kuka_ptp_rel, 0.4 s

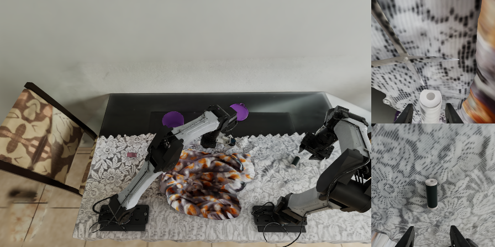R joints -30 91 68 -70 0 11, 225 -439 99, -4 3 -100, -66 -75 0, 43. L joints -51 144 127 -78 -7 52, 311 -33 22, 4 15 -99, -97 22 -1, 38. Camera -81 42 869, 51 2 -86, 1 -100 -2

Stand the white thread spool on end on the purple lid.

R: PTP_REL {A1 -0.22, A2 3.19, A3 -0.09, A4 0.79, A5 -0.39, A6 -0.01}
R: GRIP(44.2)
L: PTP_REL {A1 0.07, A2 0.14, A3 -2.10, A4 1.28, A5 0.28, A6 0.25}
L: GRIP(34.9)
